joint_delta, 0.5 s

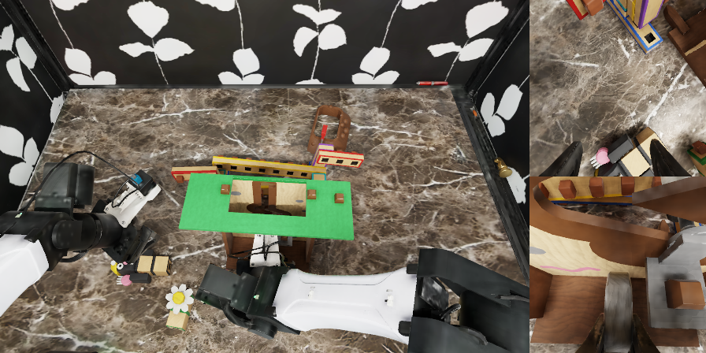R joints 71 110 62 -28 43 69, 228 5 42, 70 -5 -72, -7 -100 1, 22. L joints -1 69 40 -37 17 33, 264 248 95, 39 -30 -87, -61 -79 0, 62. Camera 1 5 712, 53 1 -85, 0 -100 -1

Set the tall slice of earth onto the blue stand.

R480507503533485456478 L500500500500500500501
